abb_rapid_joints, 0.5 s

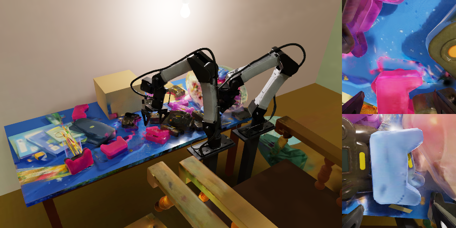R joints 64 67 38 -55 29 45, 152 -11 77, 48 -13 -87, 23 -93 27, 92. L joints 28 99 65 -51 -14 21, 262 329 57, -4 27 -96, 13 -95 -27, 92. Camera -777 828 864, 72 -42 -55, -50 -86 0
T_ROB_R: MoveAbsJ [63.9,67.1,37.8,-55.4,29.3,45.4], vmax, fine, tool0;
T_ROB_R: g_MoveTo 91.8;
T_ROB_L: MoveAbsJ [27.6,99.5,64.9,-50.6,-14.2,20.9], vmax, fine, tool0;
T_ROB_L: g_MoveTo 91.8;

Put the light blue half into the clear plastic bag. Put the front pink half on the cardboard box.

T_ROB_R: MoveAbsJ [61.5,68.3,35.4,-51.1,28.7,42.0], vmax, fine, tool0;
T_ROB_L: MoveAbsJ [28.4,101.4,63.1,-47.1,-14.3,21.3], vmax, fine, tool0;
